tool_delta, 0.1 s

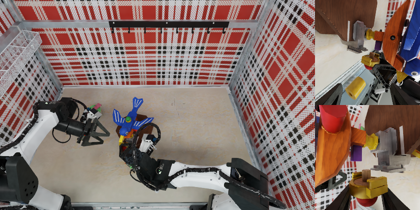R -129 698 338, -59 43 68, 46 87 -15, 45. L -216 658 367, 84 54 -7, 54 -84 3, 68. Camera 876, 0 77 64, 100 -1 0

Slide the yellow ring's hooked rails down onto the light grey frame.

R501500504500497500455 L500500500500500500501
